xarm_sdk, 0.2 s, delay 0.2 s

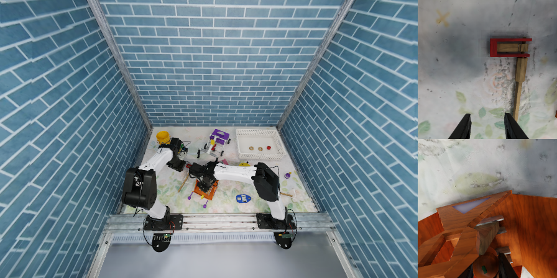R 183 81 44, 9 10 -99, 76 -65 0, 29. L 287 252 80, 12 -6 -99, -43 -90 0, 38. Camera -138 74 864, 65 -1 -76, -1 -100 1
right.set_servo_cartesian([182.6, 81.4, 44.2, 179.8, -7.8, 49.6])
right.set_gripper_position(263)
left.set_servo_cartesian([286.9, 252.2, 80.2, 179.9, -8.0, -25.5])
left.set_gripper_position(352)

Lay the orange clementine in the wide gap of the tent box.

right.set_servo_cartesian([182.6, 81.4, 44.2, 179.8, -7.8, 49.7])
right.set_gripper_position(382)
left.set_servo_cartesian([287.2, 252.2, 80.3, 179.9, -8.0, -25.5])
left.set_gripper_position(353)
